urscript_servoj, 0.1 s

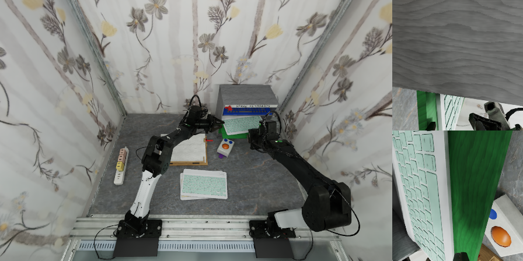R joints 9 82 61 -20 0 90, 409 -235 196, 73 12 -67, -66 -10 -74, 0. L joints -28 135 108 11 49 -77, 496 -95 186, 19 -96 -22, 4 -22 98, 30. Camera -107 61 878, 63 -1 -78, 0 -100 2
servoj([0.1652, 1.4330, 1.0693, -0.3564, 0.0027, 1.5774]) # right
rq_move(255) # right
servoj([-0.4869, 2.3594, 1.8765, 0.1987, 0.8627, -1.3360]) # left
rq_move(175) # left

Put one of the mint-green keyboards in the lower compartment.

servoj([0.1591, 1.5112, 1.1053, -0.3133, -0.0001, 1.5762]) # right
servoj([-0.4477, 2.2551, 1.7387, 0.1777, 0.8581, -1.3053]) # left
